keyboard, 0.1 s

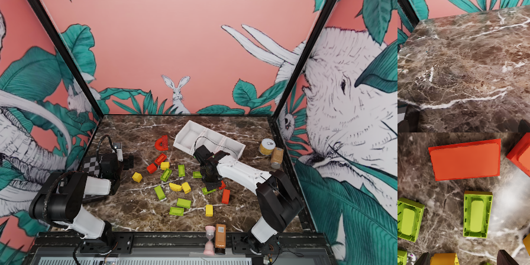R 54 810 358, -6 99 12, 34 14 -93, 55. L -397 805 504, -21 42 88, 97 20 14, 91. Camera 887, 1 77 63, 100 -1 0

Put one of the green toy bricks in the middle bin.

-
